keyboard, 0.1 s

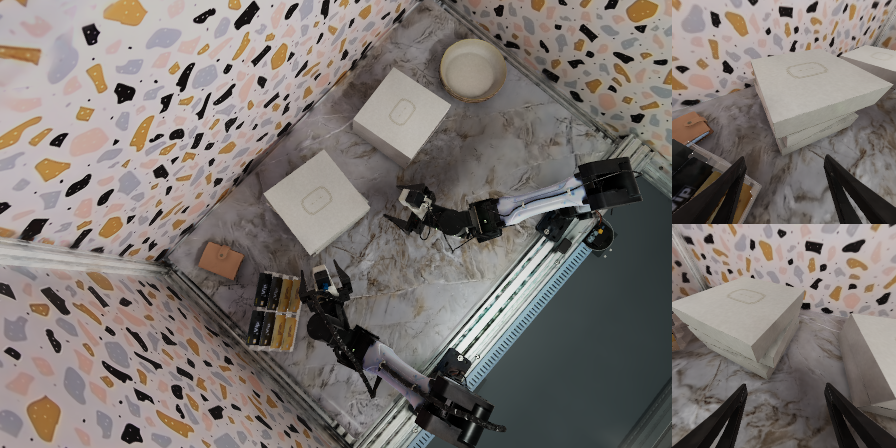R 152 1043 226, -84 37 40, 42 -3 91, 80. L -42 1046 53, -29 40 87, 95 1 31, 81. Camera 1164, 0 99 16, 100 0 0

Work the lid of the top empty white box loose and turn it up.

R> a9 r1 s8 q1 x1 L> a3 r1 w7 e1 x1
